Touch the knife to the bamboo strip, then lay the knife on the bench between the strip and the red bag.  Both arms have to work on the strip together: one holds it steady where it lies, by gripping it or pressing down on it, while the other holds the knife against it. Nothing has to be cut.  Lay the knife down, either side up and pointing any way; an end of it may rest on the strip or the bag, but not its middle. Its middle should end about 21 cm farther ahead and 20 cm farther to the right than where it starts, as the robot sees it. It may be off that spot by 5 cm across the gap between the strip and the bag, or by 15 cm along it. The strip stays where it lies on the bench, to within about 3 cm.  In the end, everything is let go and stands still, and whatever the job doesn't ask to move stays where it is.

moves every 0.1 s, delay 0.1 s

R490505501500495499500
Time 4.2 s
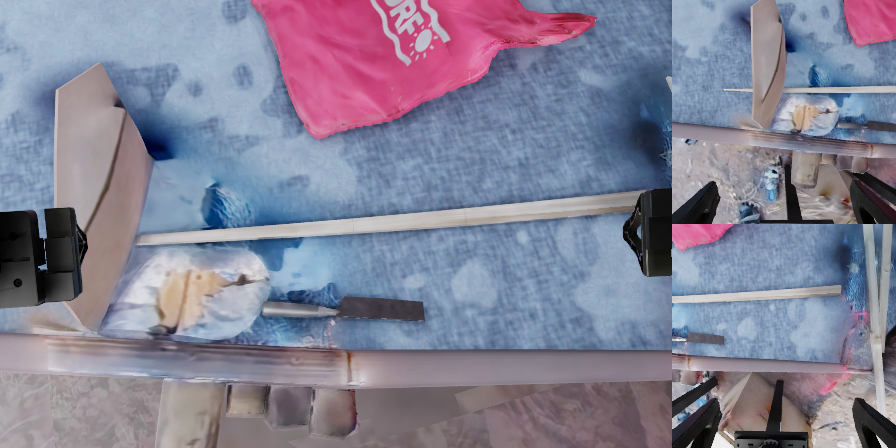C565 R569629310497591542600501505093 L433625306499586550600498505093

R479509502500490498500
R468515503500485497500
R462514504502481497500
R468509505504483497500
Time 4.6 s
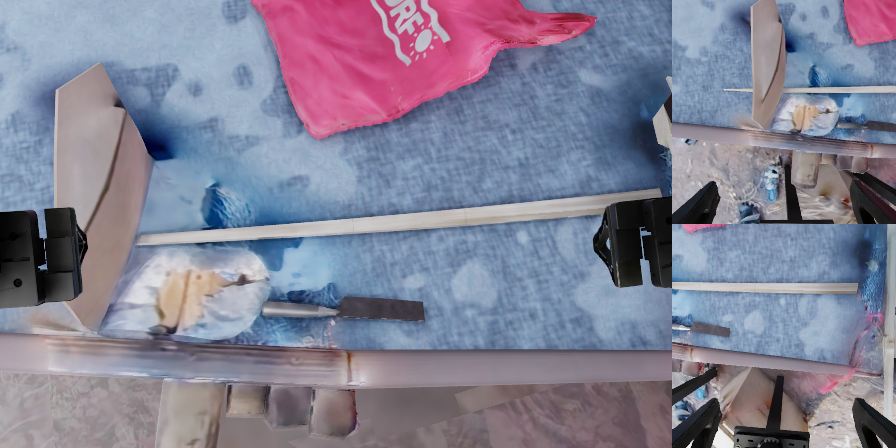C565 R561635309492592538598501517093 L433625306499586550600498505093

R468509506505483496500
R465510508506482496500
R468510507505483496500
R468511508505483496490
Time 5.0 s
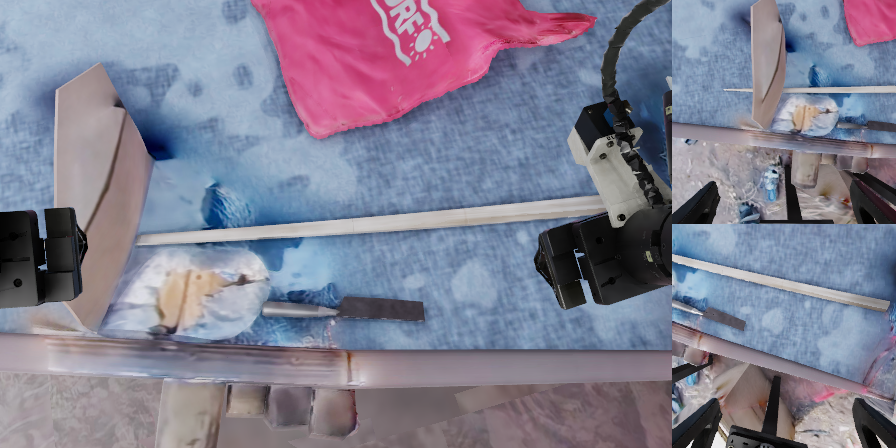C565 R551639309488592536594499533093 L433625306499586550600498505093

R466511509505482496490
R468511508505483497494
R466513508504482497491
R465517510503481497492
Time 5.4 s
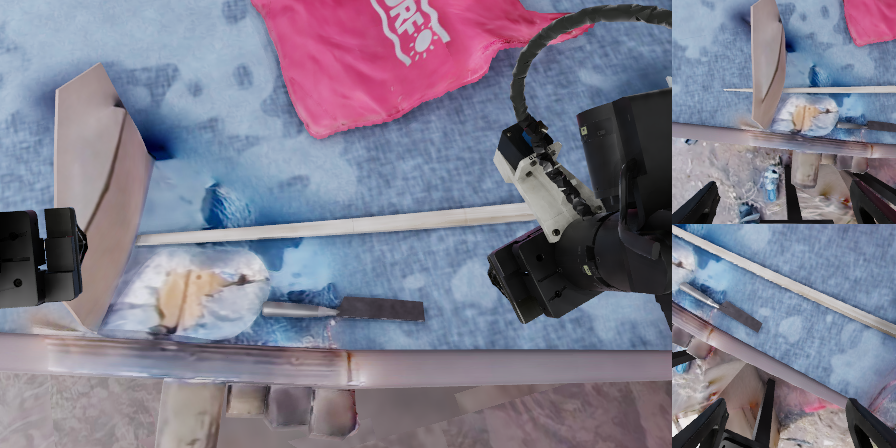C565 R541643310484592536587496550082 L433625306499586550600498505093

R466516509503483497500
R465518509503482497492
R463518509503481497492
R466516509503482497495
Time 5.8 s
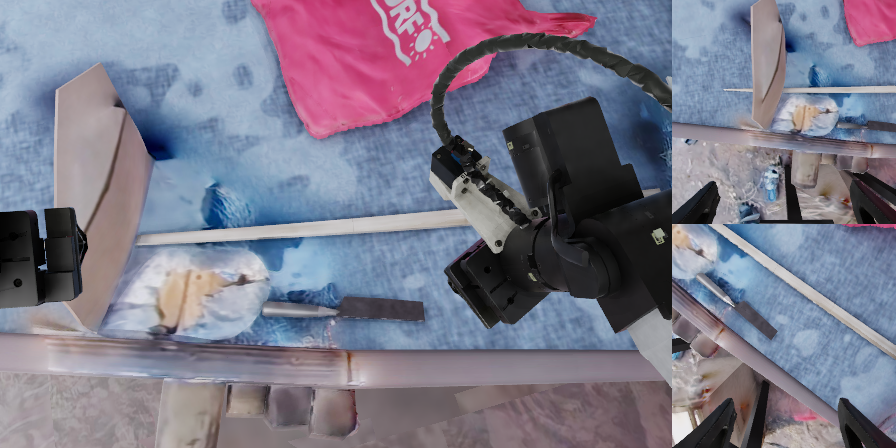C565 R530649311480592533576494565071 L433625306499586550600498505093

R465519509503481497492
R464520508503481497492
R466518507503482497500
R464519507503481497492
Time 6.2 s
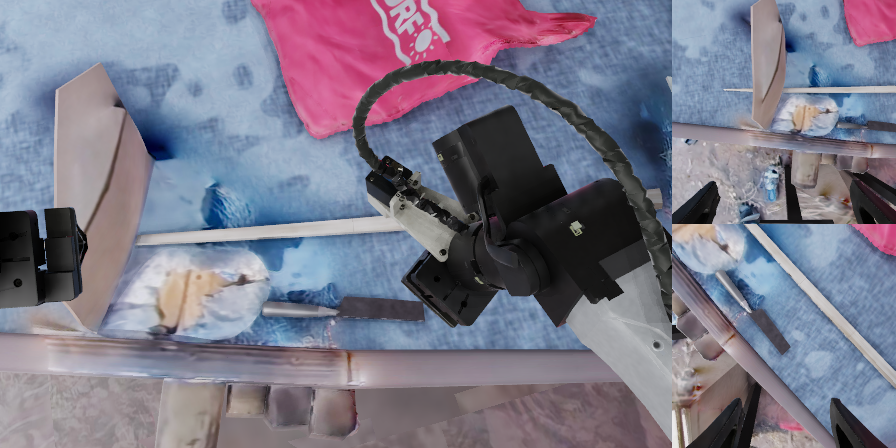C565 R520655312477593529562491578062 L433625306499586550600498505093

R463521507503480498492
R466519506503482498500
R464521505502480498492
R462523505502479498492
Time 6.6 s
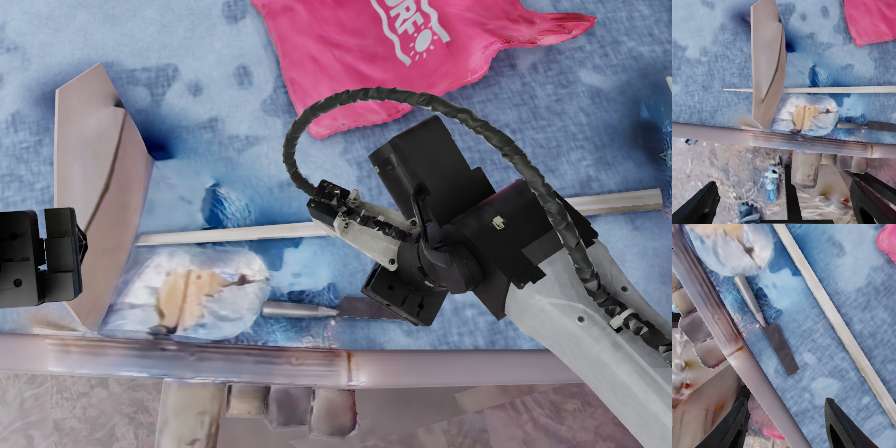C565 R510662313476594525547489587053 L433625306499586550600498505093

R465520504502481499495
R463521505502480500492
R461519506503479500492
R463517506503480501500
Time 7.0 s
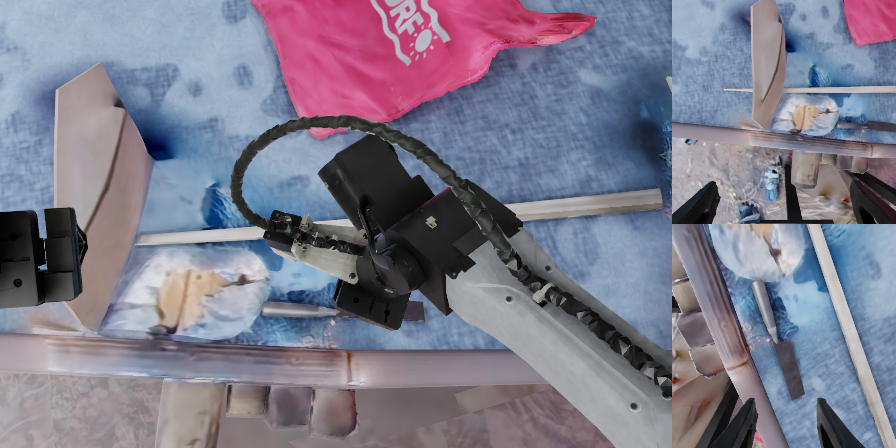C565 R501672314476595519528489595040 L433625306499586550600498505093

R465516506503481501500
R471513505503483502500
R473511505503485502500
R478507504502488502500
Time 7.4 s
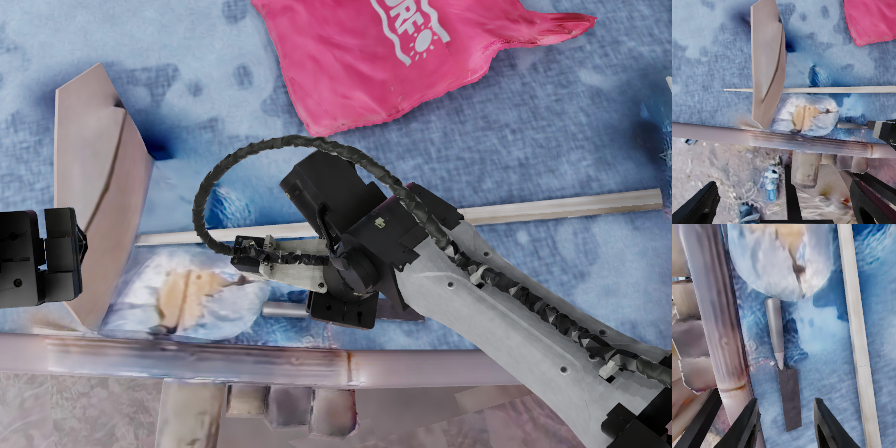C565 R494678315475596516514488598040 L433625306499586550600498505093

R481506503502491502500
R484505503502493503500
R485506502501494503500
R486508501500495502500
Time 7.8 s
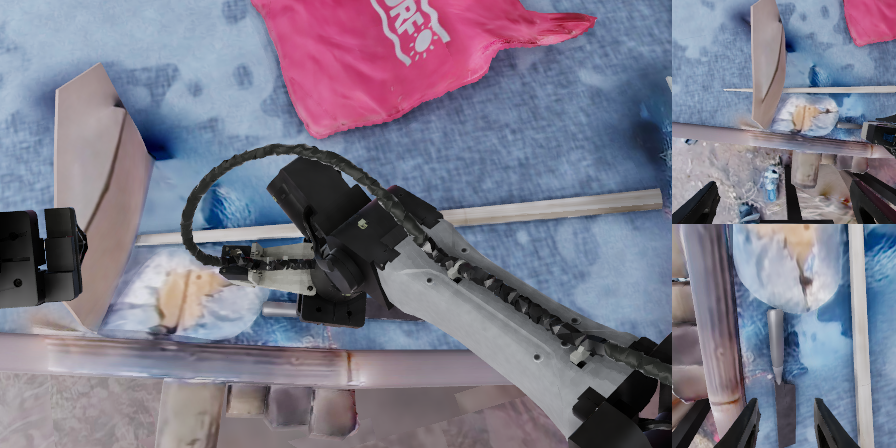C565 R491681316474595515508486599040 L433625306499586550600498505093

R487509499500496502500
R488510498500496502500
R489510498500497502500
R492511497499497501500
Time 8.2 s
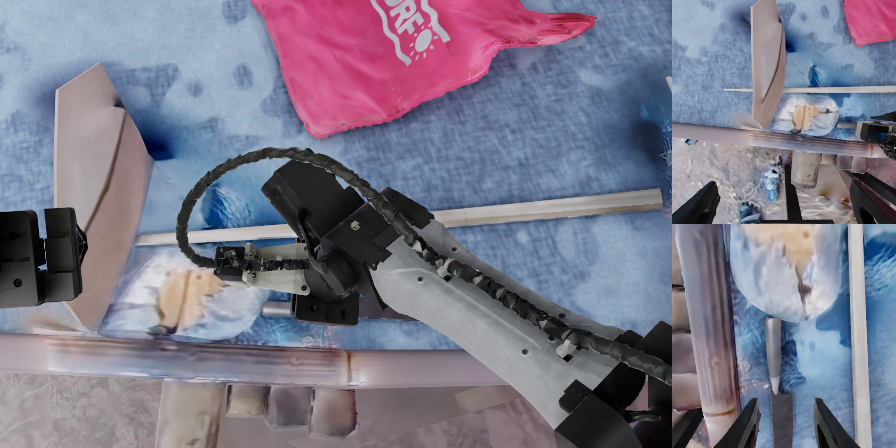C565 R489682317472595516507485599040 L433625306499586550600498505093

R494511495498497500500
R495509495498497500500
R495507495498497500500
R495507494498497500500
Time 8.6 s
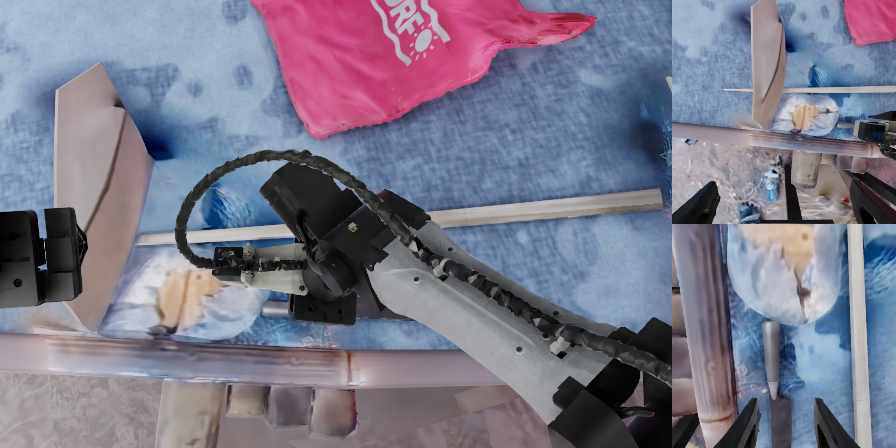C565 R489683317472595516506485599040 L433625306499587550600498505093

R495507494498497500500
R495506494498497500500
R495506495498497500500
R495506495498497500500
R495506495498497500500
R495506495498497500500
R495506495498497501500
R496505495
R497502497
R498502497
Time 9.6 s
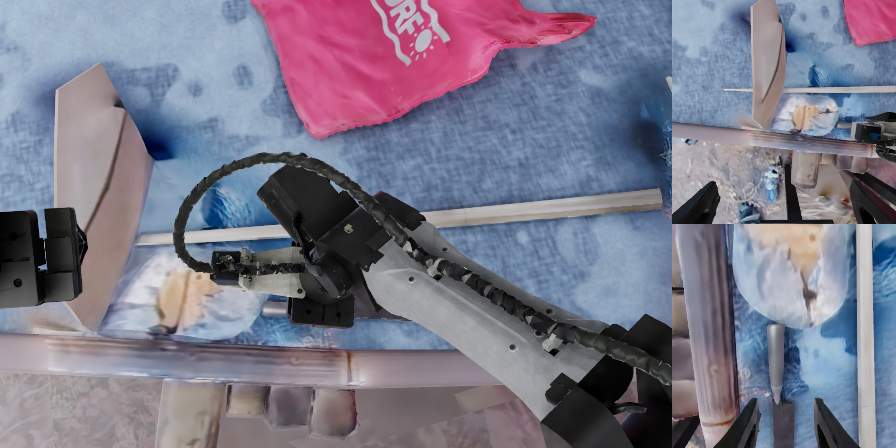C565 R488685316472595515505486599040 L433625306499587550600498505093

R499502498
R499502498
R499502498
R499502498
R499502498
R499502498
R499501498
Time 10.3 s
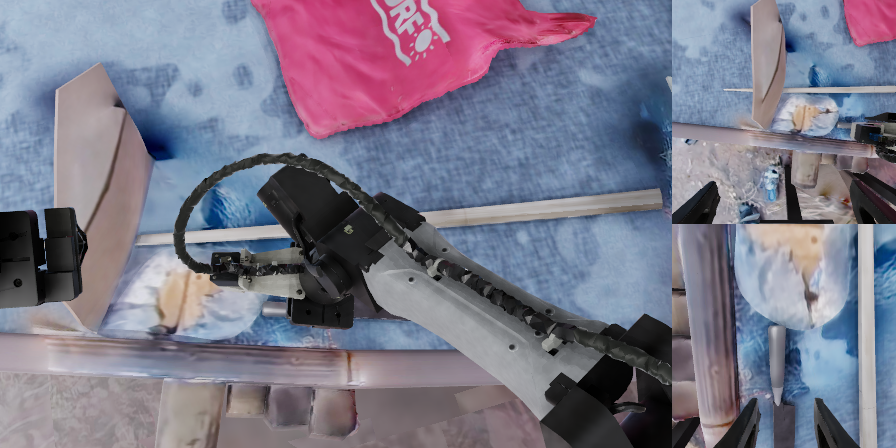C565 R488685316471595514504486599040 L433625306499587550600498505093

hold
hold
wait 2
R498514500498500497500
R496529500495500495500
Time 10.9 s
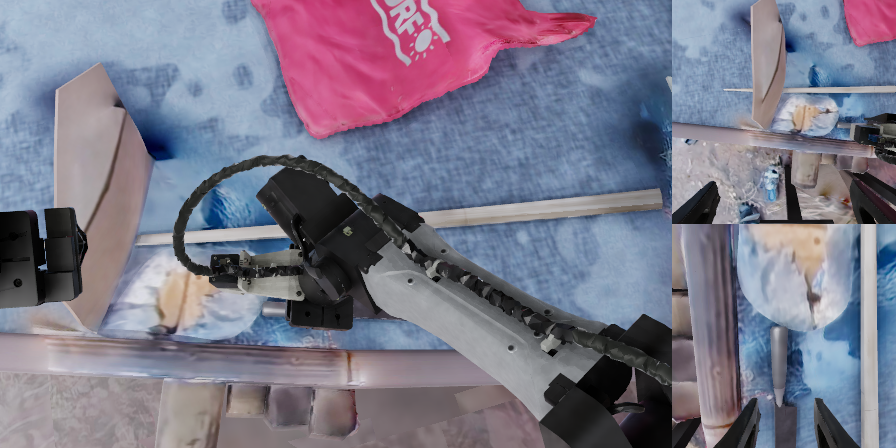C565 R487685316471595514504487599040 L433625306499587550600498505093

R496536500494500493500
R497533503495501494500
R496519506498501496500
R494510510500501498500
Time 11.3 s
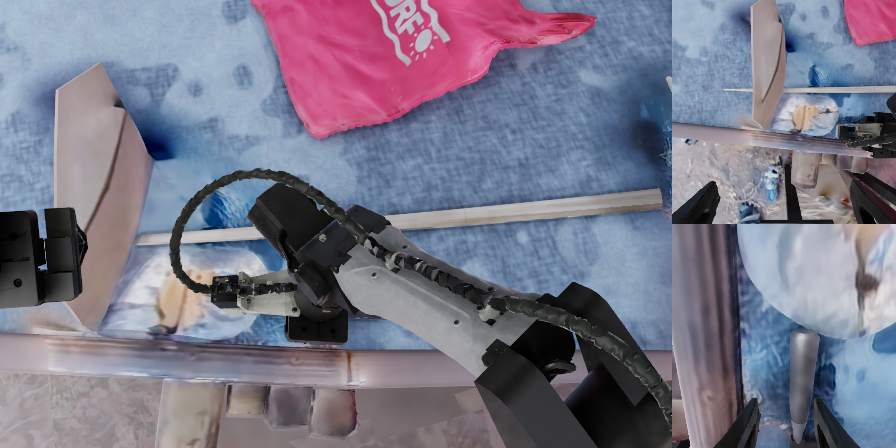C565 R488699313480598504502497600040 L433625306499587550600498505093

R494505510
R496504508501501499500
R498503506501501499460
R499503506501501499460
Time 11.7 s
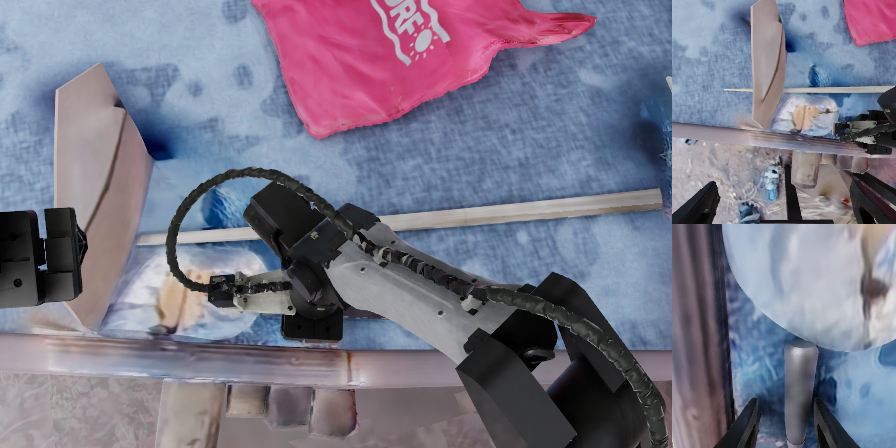C565 R487700314480598504502497600028 L433625306499587550600498505093

R500503505500501499484
R500503505501502498486
R500503505501502498486
R500503505501502498486
R500502505 L505509510499501500493
R500501505 L509518519498503500493
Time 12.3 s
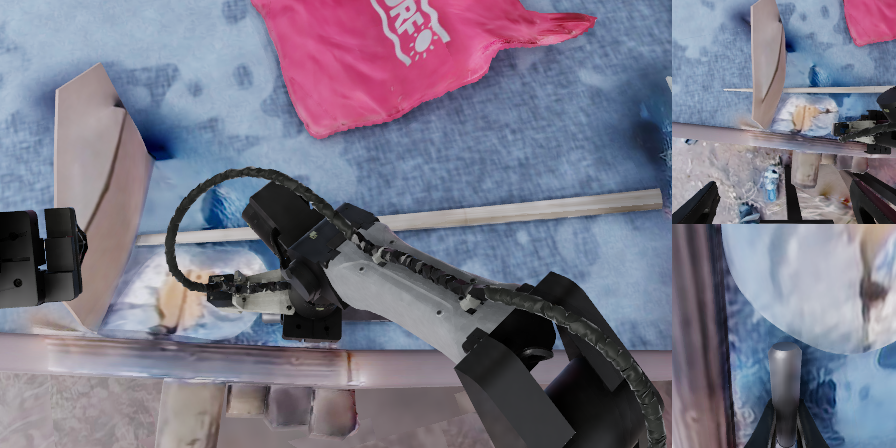C565 R486701314480598504502497600015 L434626306499587550600498505092

R501493505 L514527528498504500485
R503486505 L514529534498503501488
R504479506 L514528536500502501494
R504479505 L508516528
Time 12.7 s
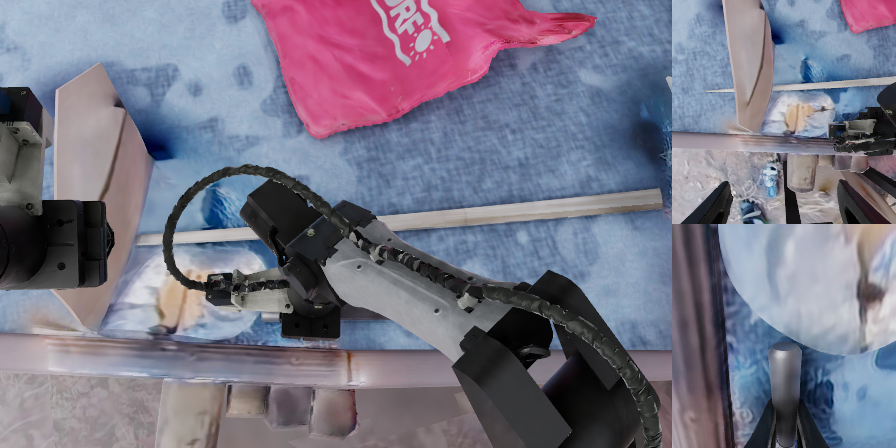C565 R486700315480598503502497600015 L439635312503590544600497499075

R510471509501499502490 L508517527503501501488
R517463512502498504490 L511519528502501501488
R521452515503496506490 L516526531501503501494
R516453514504497507490 L512521525
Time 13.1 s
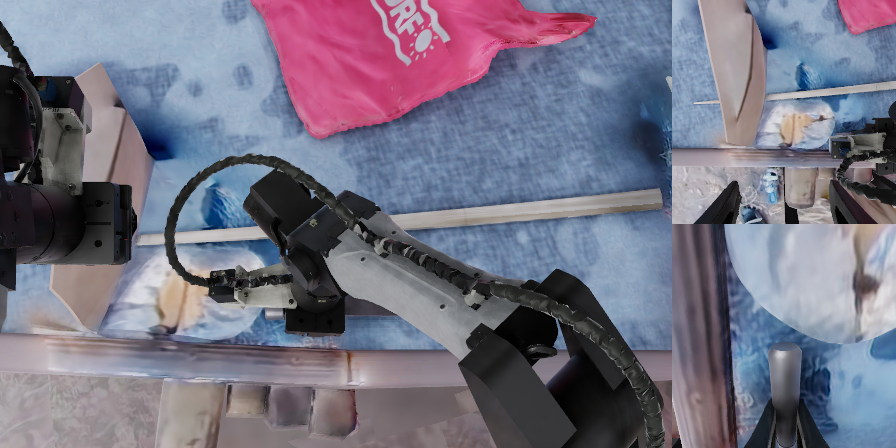C565 R489698315481598501500499600015 L443642319504590543600498496064

R517451516505495508490 L511521524501501501489
R521455515505493509490 L513521525502501501489
R527457516505492509490 L517528527501503501494
R522462513505494508490 L513524521
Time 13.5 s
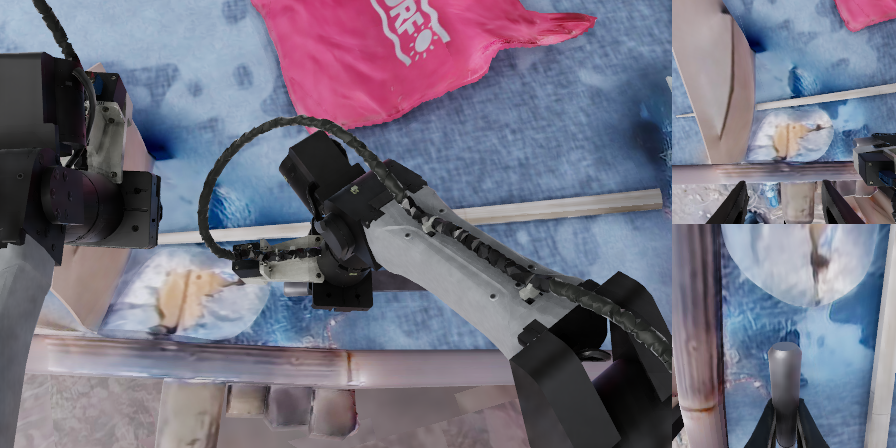C565 R495689320476597503497497600015 L447650325504591541600499492053

R524464513505494508490 L513524521500501501488
R526467513504493509490 L515524522501501501488
R530467514504491510490 L519531524500503501494
R525469512504493508490 L514526518
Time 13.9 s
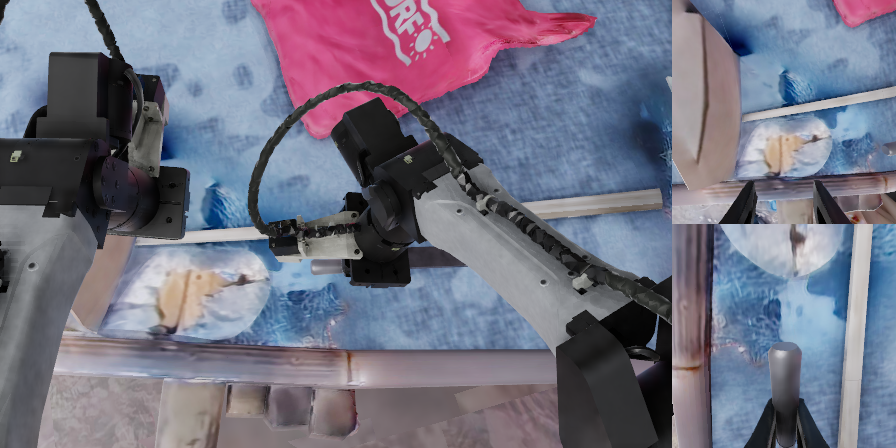C565 R503685325470595503493495600015 L452659331505592539599499489042

R522470512505493508490 L513527516500502501488
R519470511505493508490 L515527516501502501488
R521471511505492509490 L519534518500503501494
R518473509505494507490 L515528514
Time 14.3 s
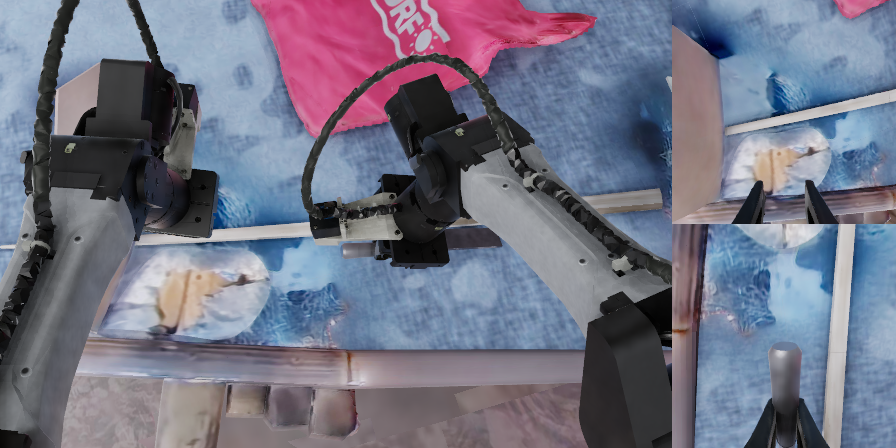C565 R511683330465594502489494599015 L457668335506593536599500485030

R520477509504495507490 L513529513499501501500
R519480507503494507490 L514529513499501501500
R521481509503494507490 L518537513497503501500
R516483507502495506490 L514531509497502501500
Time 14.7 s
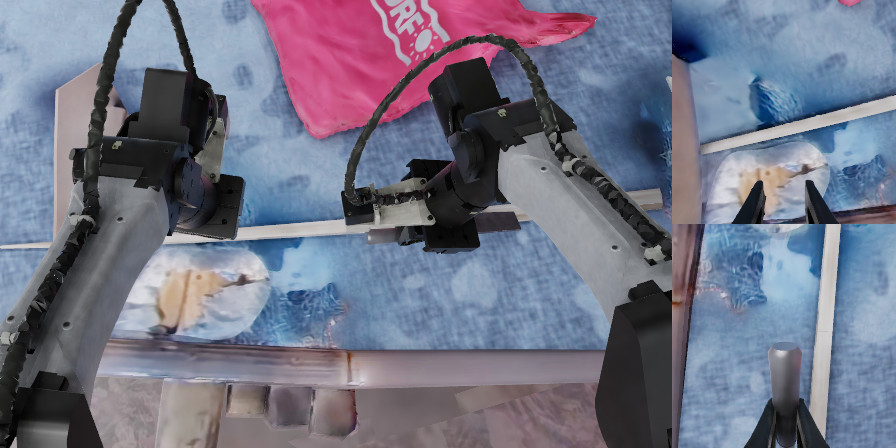C565 R519680334460592503485490598015 L463679338507594532598500481030

R519490507501495506490 L512533506495502502500
R522497506500494506490 L511533506493502502500
R519499504499494506490 L510530506494502502500
R522503505499495505490 L509528507492502502500
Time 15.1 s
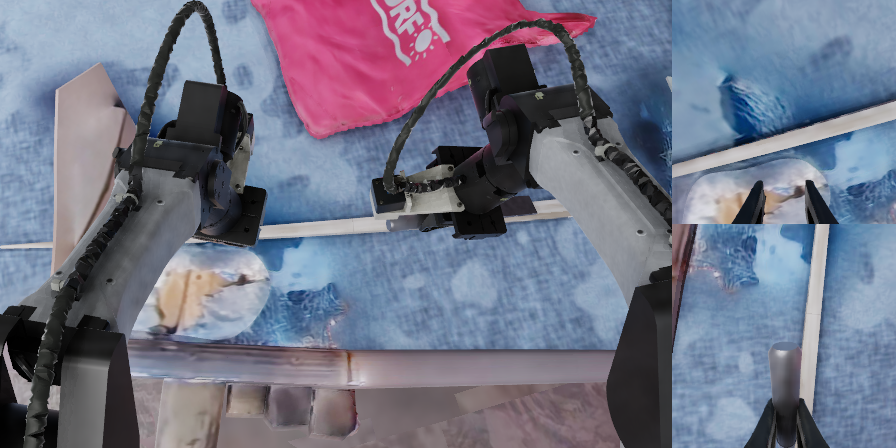C565 R524681337457590503482488598015 L466690339506597525598500478030

R522505505499496504490 L508522507493502502500
R518510503497497503490 L506518508493502502500
R516514502495498502490 L505518502492502502500
R510515500494499502490 L503516498492502502500
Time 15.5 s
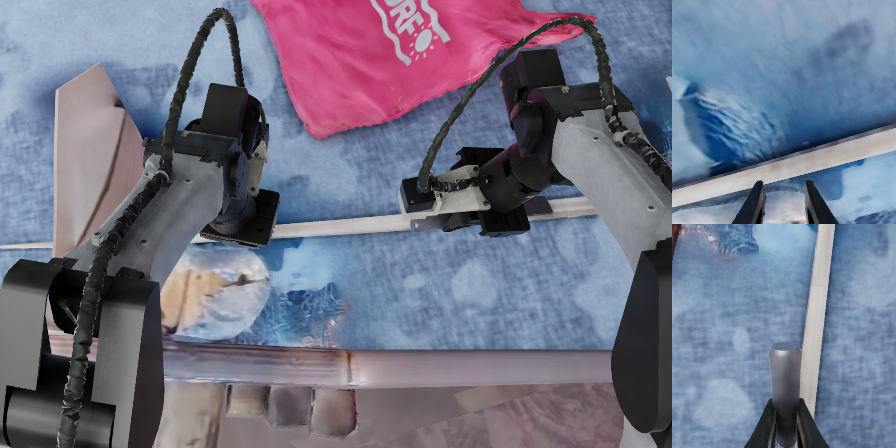C565 R531686339456590500480490597015 L468698341505598517597499476030

R506515499494499502490 L502513498493502502500
R499508498496500502490 L502509498495502502500
R494506497497500502490 L502511498495503502500
R487505496497500502490 L502511498496503501500
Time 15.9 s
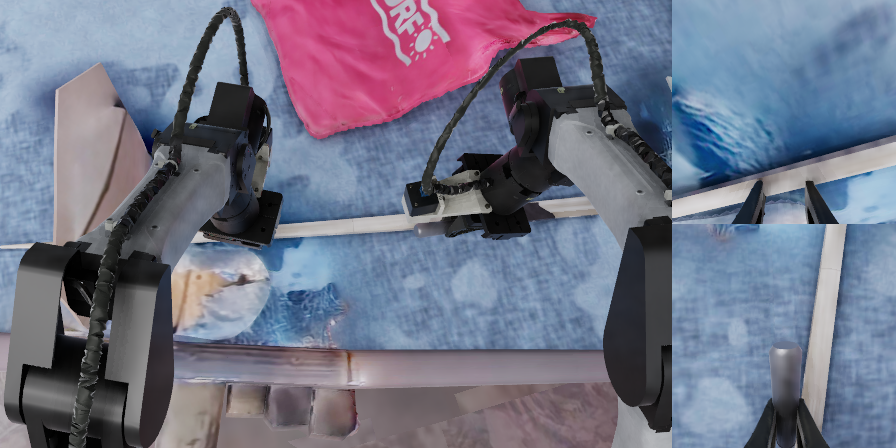C565 R532691340456590496478494597015 L468700340504599512597499476030

R484505496497501502490 L502511498496502501500
R482505495497501502490 L502511498497502501500
R480503494496501503490 L502511498497502501500
R483502493496501503490 L502511498497502501500
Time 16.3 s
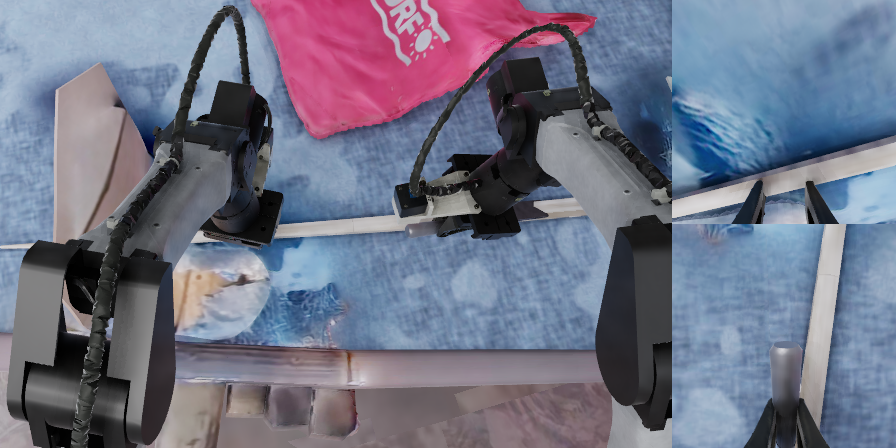C565 R529693340457590497478493597015 L468700340503599512597499476030

R486501493496502503490 L502511498497502501500
R486500493496502503490 L502511498497502501500
R489500493496502503490 L502511498497502501500
R489500492496502503490 L502511498497502501500
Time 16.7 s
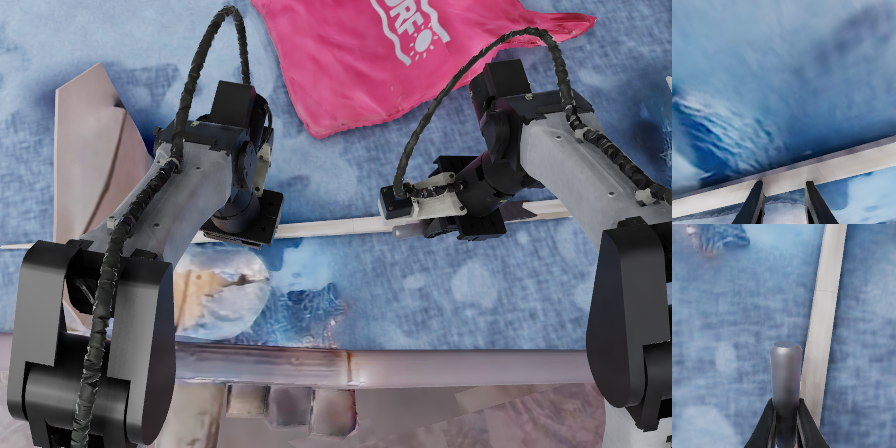C565 R526693340457590497478493597015 L468700340503599511597500476030

R489500492496502503490 L502510498
R490500492496501503490 L501510499
R491500491495501503490 L501510499
R493499491495501503490 L501510499
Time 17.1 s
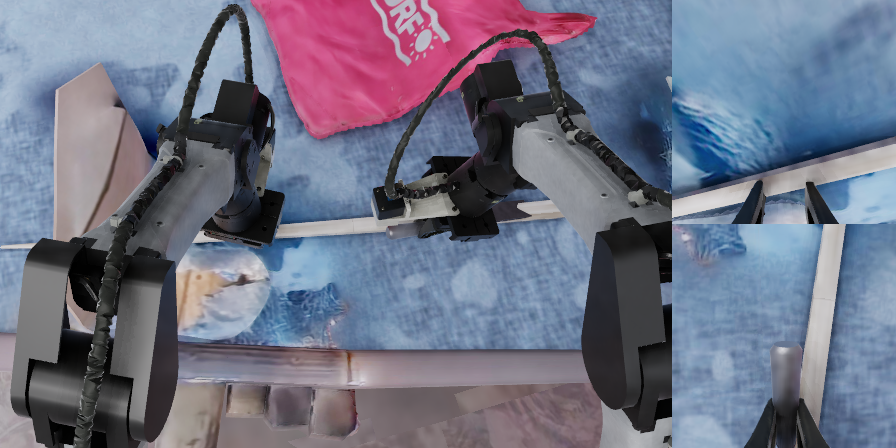C565 R524694340457590497478493597015 L468700340502599511597501475030

R496499492495502503490 L501510499
R496499492495502503490 L501510499
R496499492496502503490 L501510499
R496499492496501503490 L501510499
R496499492495501503490 L501510498
R496499492495501503490 L501510498
R496499492495501503490 L501510498
R496498492495501503490 L501510499
R496498492495501503490 L501510499
R496498492495501503490 L501510499
R496498492495501503490 L501510499
R499485496497501502490 L501510499
R502471501499501500490 L501510499
R503469503 L501510499
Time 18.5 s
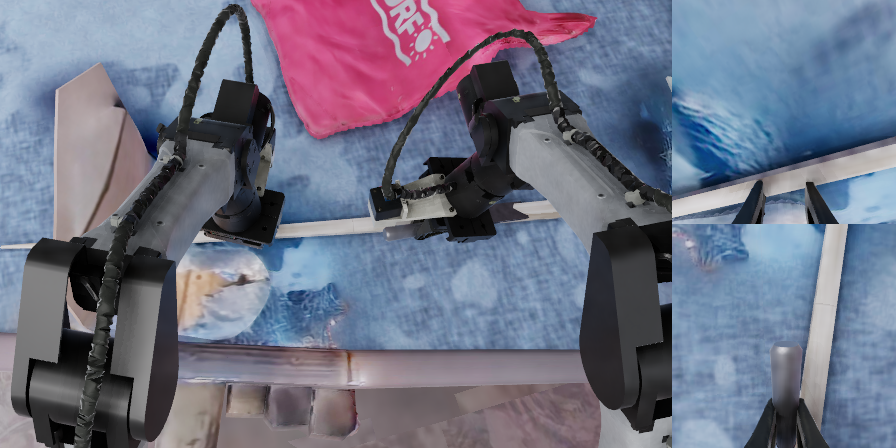C565 R523692339457590495478495597015 L468700340502599510597501475030

R512470517503500497490 L501502498500501499500
R521476524503500496490 L501493497501501499500
R528480532504500494490 L501485497503501499500
R527488523503500494490 L501485497503501499500
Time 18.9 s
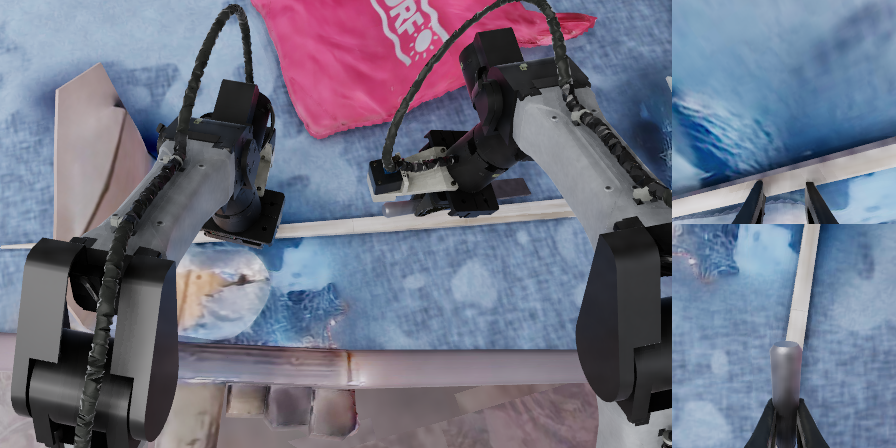C565 R524684348457590499478490597015 L468700340502599510597501475030

R530497521502499492490 L500472494505501498512
R530503523502498492490 L499459490507501498512
R533506533504498491490 L499447488509500497507
R528504525504499493490 L500451492509500497500
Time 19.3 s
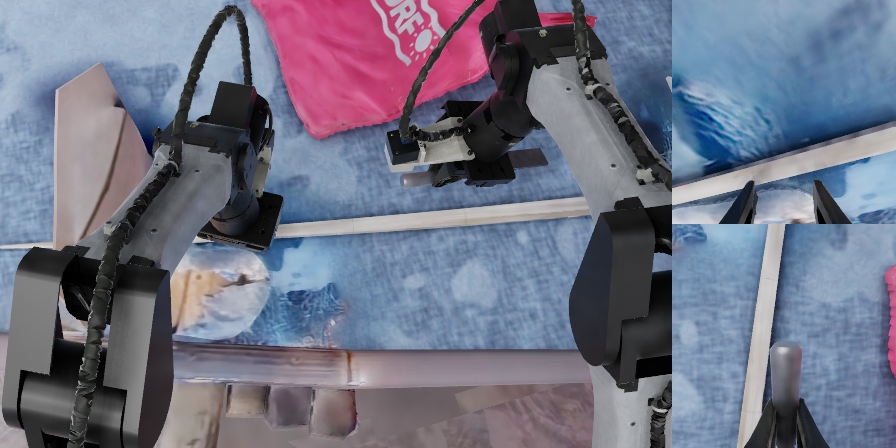C565 R529685355460592501477489597015 L467697339502599513597501474042

R528506521504499492490 L499452488509500497522
R525507519504499493490 L497456481507500497522
R523509525505498493490 L496454476507500498512
R521514525504499494490 L496449475509500497516
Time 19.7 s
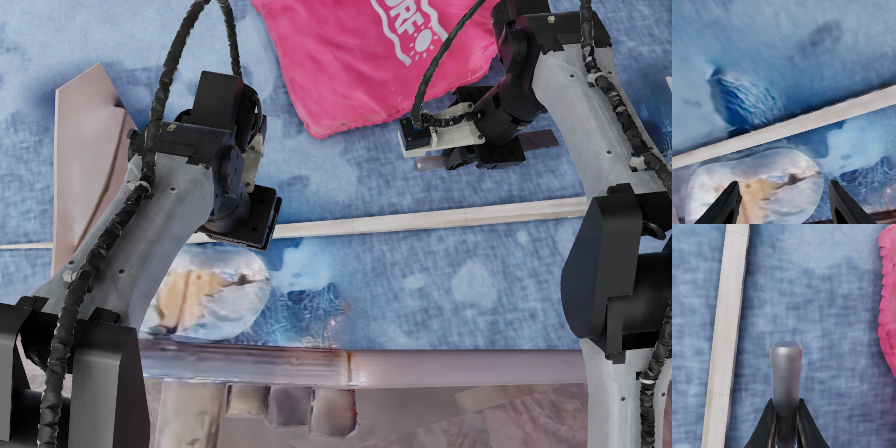C565 R534689363463593503476487596015 L467685336504598521597501474064

R522517523503499494490 L496448474510500497516
R519511513502500495490 L497462479507500498508
R516508510501500496490 L497470481505500498509
R513506509502500496490 L497476482504500498509
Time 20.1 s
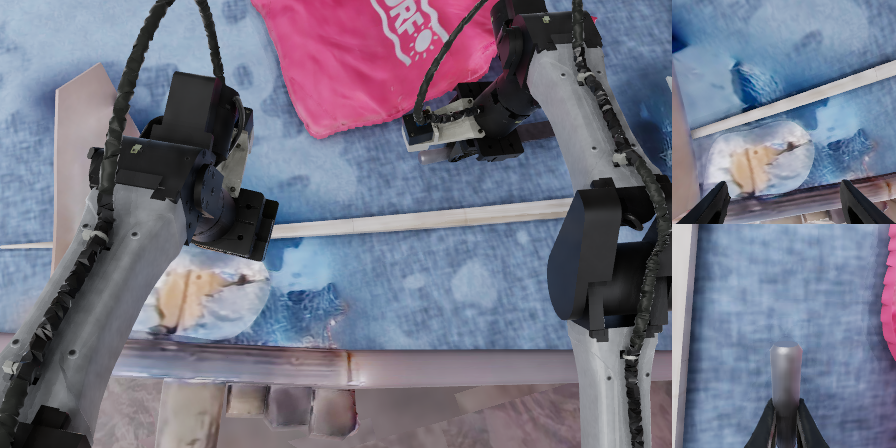C565 R536696369465594504475487596015 L466671331506595530597502475083

R511507510503500496490 L498485484503500498509
R511509507502500496490 L499489488503500498505
R510508508502500497490 L500491493503500498500
R510507508503500497490 L500492496503500498500
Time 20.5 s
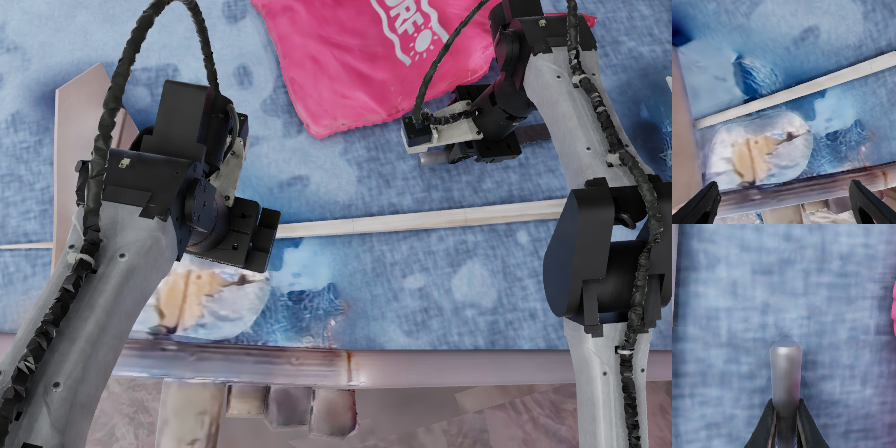C565 R537699370466594504475487596015 L465670327506595529597502475092

R508507507502500497490 L501490498504500498500
R507508505502500497490 L501489498504500498500
R508508504501500497514 L501489498504500498500
R509507503501500498506 L501489498504500498500
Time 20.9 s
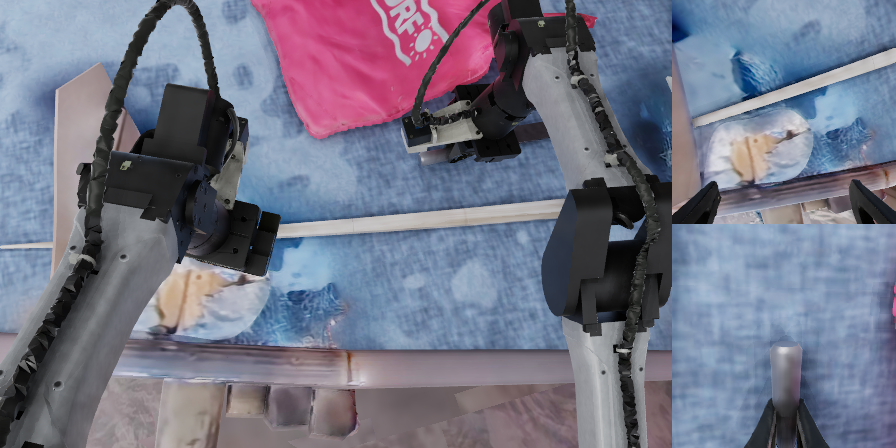C565 R537700371466594505475486596016 L465671327506595529597502475092

R510506502 L501488498504500498500
R510505502 L501488498504500498500
R509505501 L501488499504500498500
R509505501 L501488499504500498500
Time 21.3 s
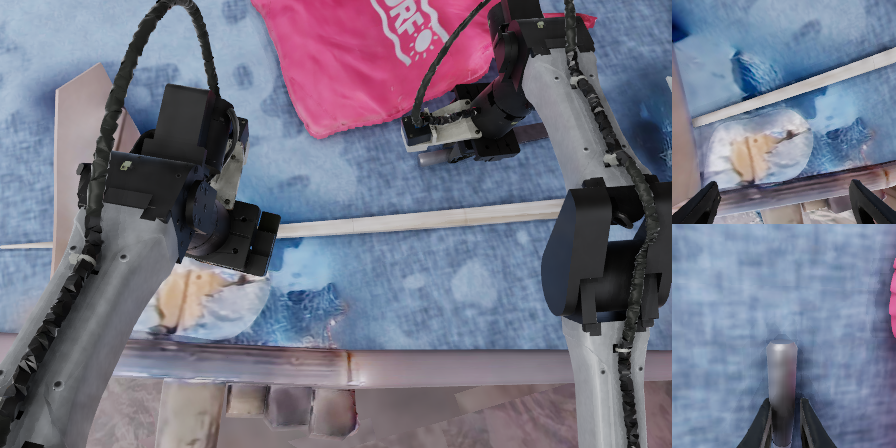C565 R537700372466594506475485596021 L465671327506595529597502475092

R509505500 L501488498504500498500
R509503501500500497510 L501488498504500498500
R509501501500500497510 L501488498504500498500
R510490496500500497506 L501488499504500498500
R511478491 L501488499504500498500
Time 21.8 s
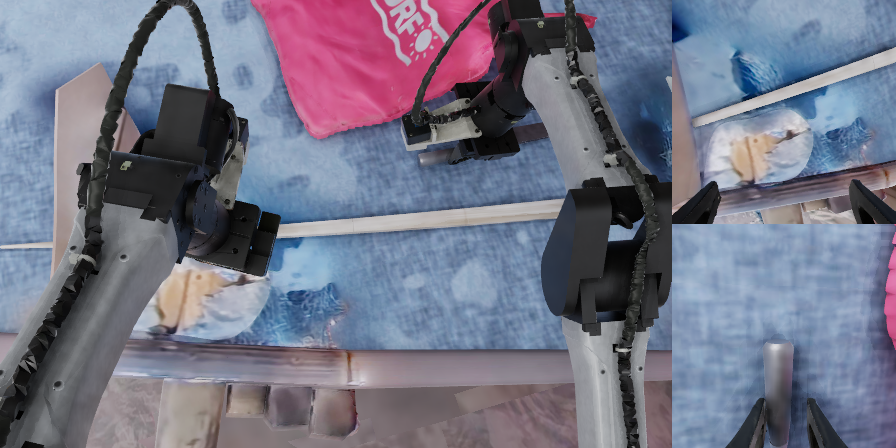C565 R537700372466594506475485596030 L465671327506595529597502475092

R512467483499500497500 L501489499504500498500
R513455475499500497500 L501491499503500498500
R514443473502500497500 L501492499503500499500
R512449483504500497500 L501492499503500499500
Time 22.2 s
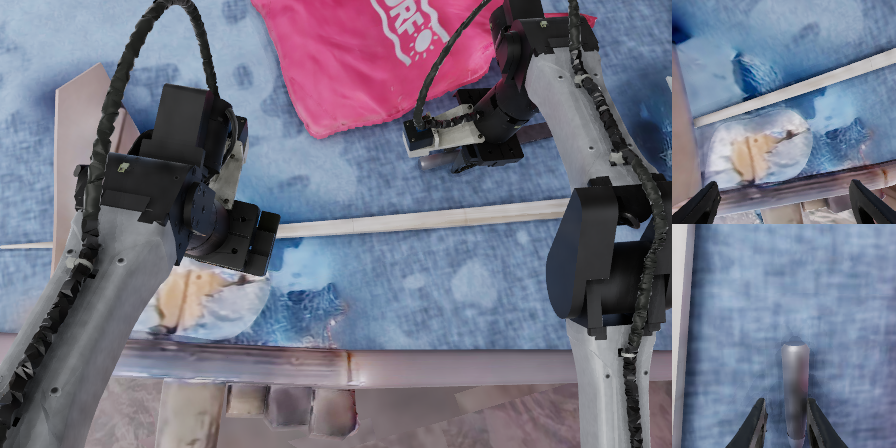C565 R537697367466594502475489596030 L465670327506595530597502475092

R512451482505500497523 L501492499503500499500
R514459478504500497523 L501492499503500499500
R515463472502500497512 L501492499503500499500
R514463480504500497500 L501492499
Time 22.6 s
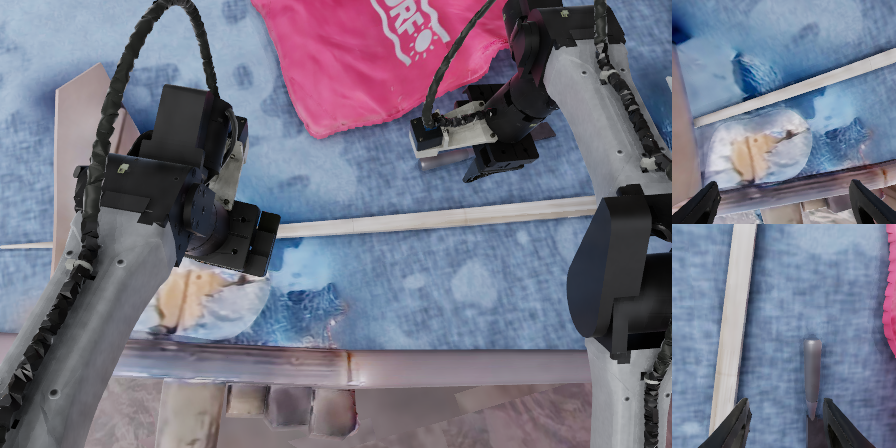C565 R538685358466594501475490596052 L465669326506595531597502474092

R514464485505500497531 L500495500
R514469485504500497531
R514474483503500497516
R514476484503500497500
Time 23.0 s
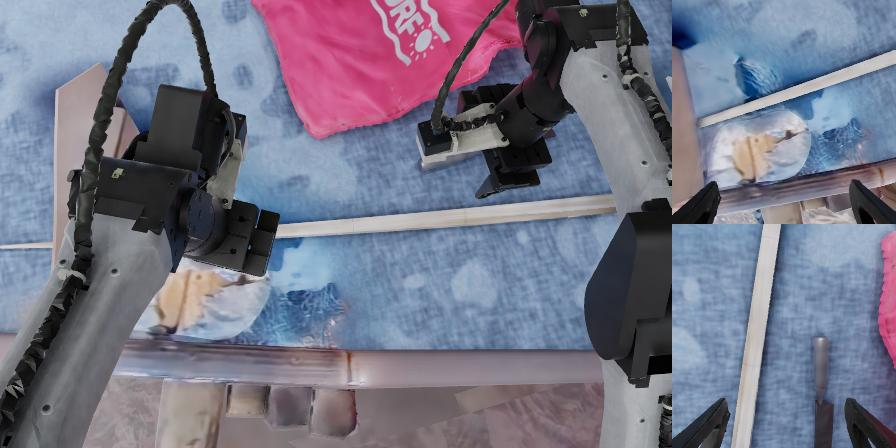C565 R539679355466594503475488596083 L465668327507594533597502474092

R513477487503500497500
R513477489504500497500
R512479490503500497500
R512485490503501497510
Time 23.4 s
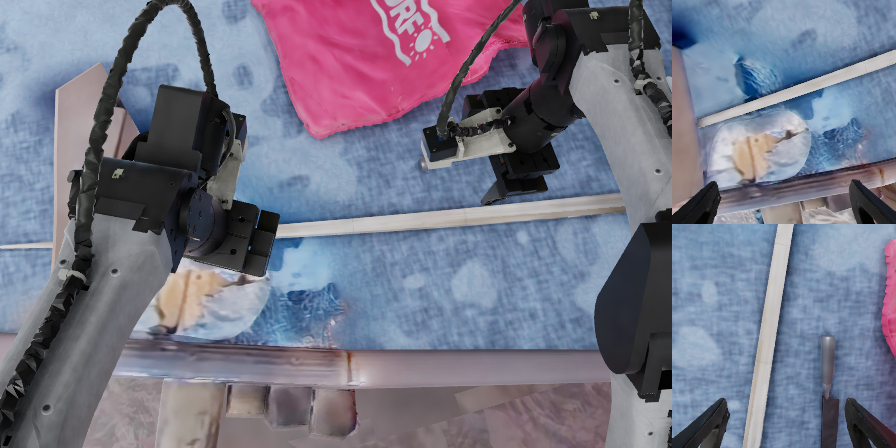C565 R539676352466594503474488596083 L465668326507594533597502474092

R512489493503501497510
R512491494504501497506
R512489499505501498500
R512486501506501498500
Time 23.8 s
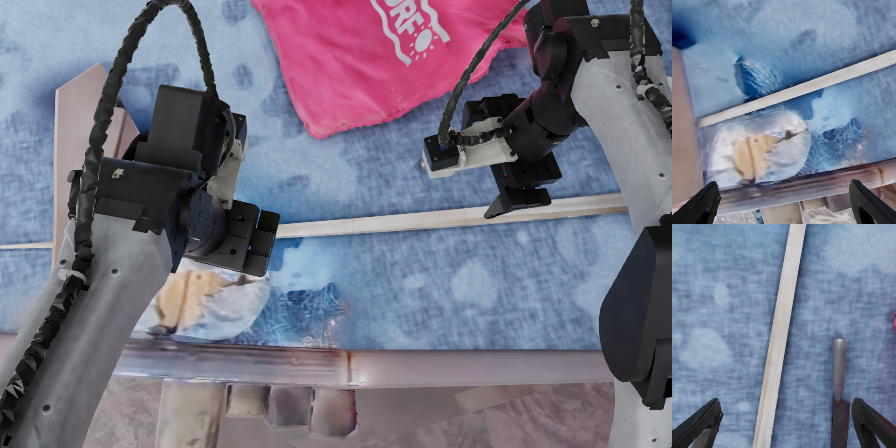C565 R540678349466594500474490596092 L465668326507594533597502474092

R511483502506500498500
R510483501506500498500
R509483501506500498500
R509483501505500498500
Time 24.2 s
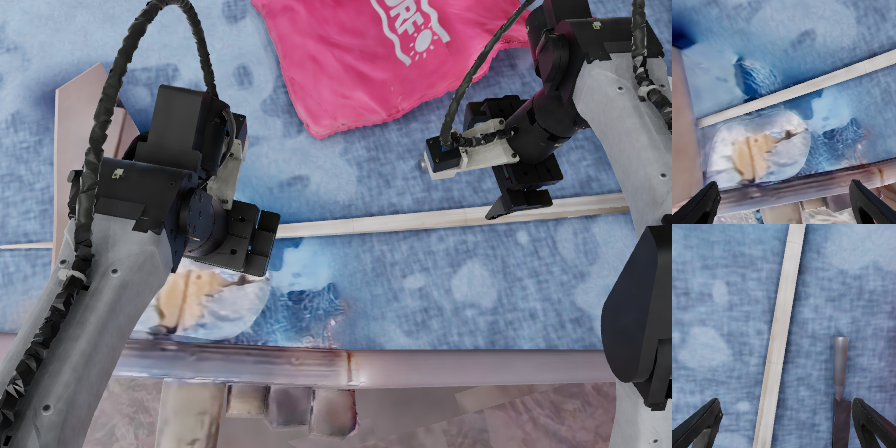C565 R540678349466594501475490596092 L465668326507594533597502474092

R509483500505500498500
R509483500505500498500
R509484500505500498500
R509484500505500497500
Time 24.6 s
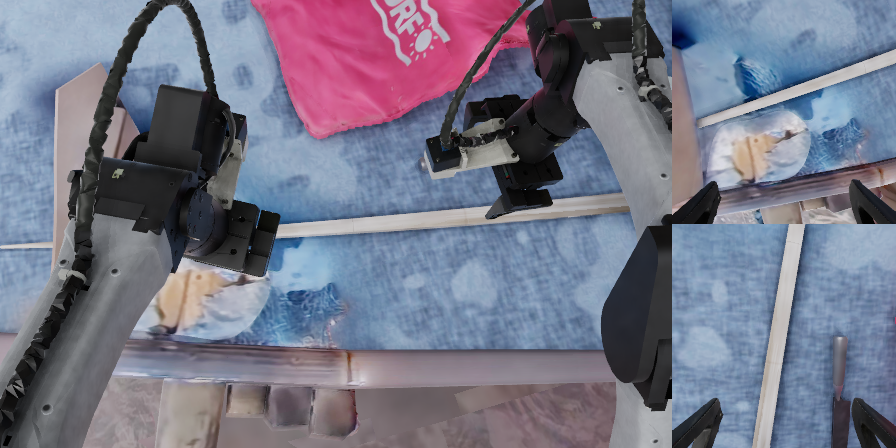C565 R540678349466594501475490596092 L465668326507594533597502474092

R509483500505500498500
R509483500505500498500
R509484500505500498500
R509484500505500498500
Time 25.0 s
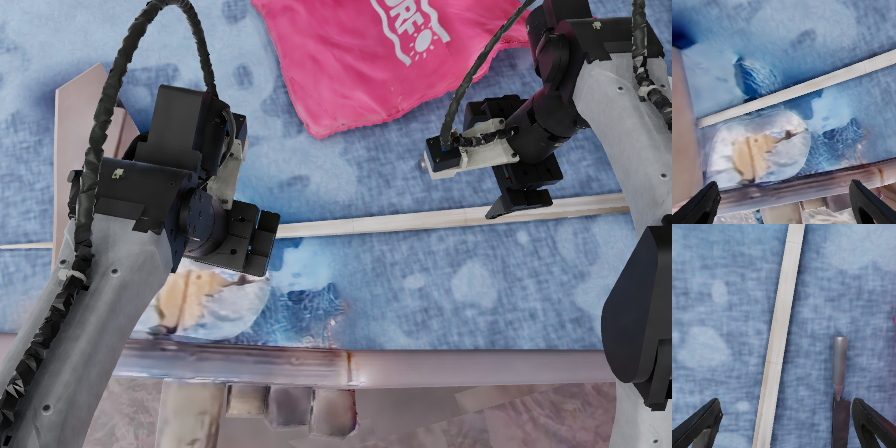C565 R540678349466594501475490596092 L465668326507594533597502474092

R509483500505500498500
R509483500505500498500
R509484500505500497500
R509483500505500498500
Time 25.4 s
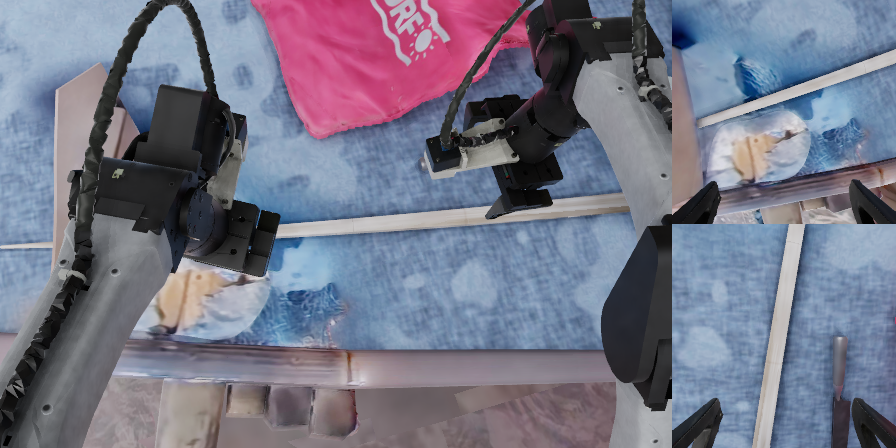C565 R540678349466594501475490596092 L465668326507594533597502474092

R509484500505500498500
R509483500505500498500
R509484500505500498500
R509484500505500497500
R509483500505500497500
done
